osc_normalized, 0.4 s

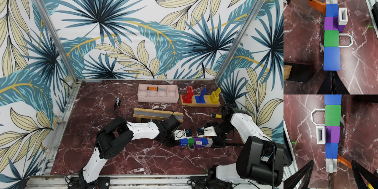R 207 -338 76, -2 18 -98, 100 1 -2, 88. L 209 -167 36, 0 -61 -79, -100 2 -1, 3. Camera -116 55 865, 63 -1 -77, -1 -100 1

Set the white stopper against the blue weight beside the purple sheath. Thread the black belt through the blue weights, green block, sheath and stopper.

[0.055, 0.000, 0.002, -0.071, -0.007, 0.005, -0.99, 0.000, 0.000, 0.000, 0.000, 0.000, 0.000, 1.00]
